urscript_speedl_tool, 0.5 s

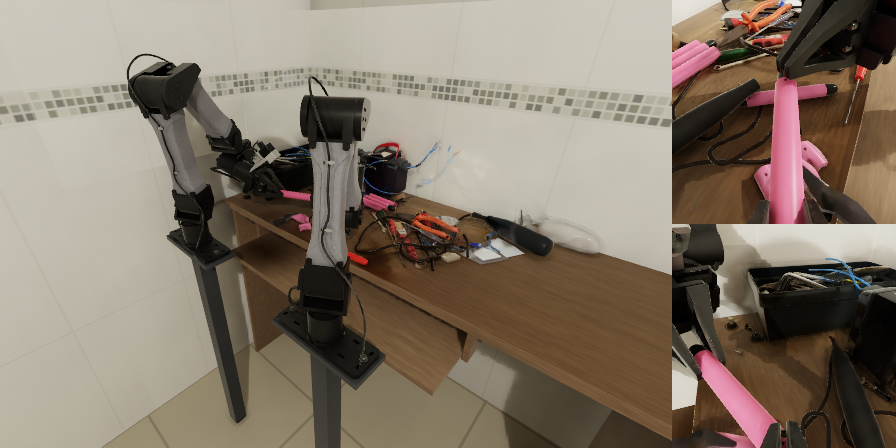R -53 378 858, -49 15 86, 87 -1 50, 5. L -158 396 896, 87 41 -27, -29 -1 -96, 19. Camera 490, 0 49 87, 100 0 0

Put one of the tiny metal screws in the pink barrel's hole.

speedl(in_tool([0.001, 0.000, 0.000, 0.00, 0.00, 0.00]), a=5) # right
rq_move(248) # right
speedl(in_tool([0.000, 0.000, 0.000, 0.00, 0.00, 0.00]), a=5) # left
rq_move(255) # left
